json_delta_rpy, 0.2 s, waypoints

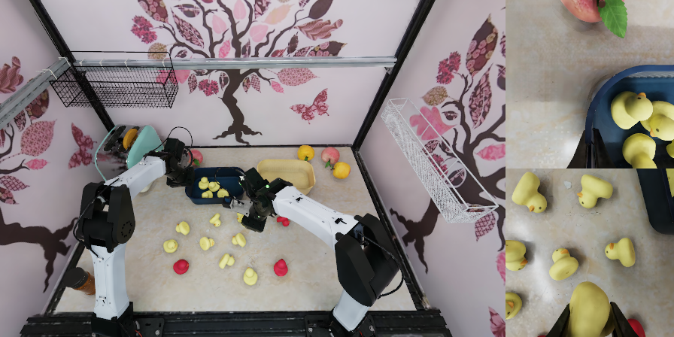R 294 -48 101, 15 28 -95, 95 -30 6, 36. L 501 205 51, 34 -10 -93, 2 -99 12, 6. Camera -64 -53 796, 65 -1 -76, -2 -100 0

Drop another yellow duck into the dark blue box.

{"right": {"position": {"x": 72.1, "y": 34.3, "z": 16.2}, "rotation": {"roll": 7.4, "pitch": -5.4, "yaw": -8.3}, "grip": 0.00}, "left": {"position": {"x": 0.1, "y": 0.6, "z": -0.7}, "rotation": {"roll": 0.3, "pitch": -0.7, "yaw": 0.3}, "grip": 0.00}}
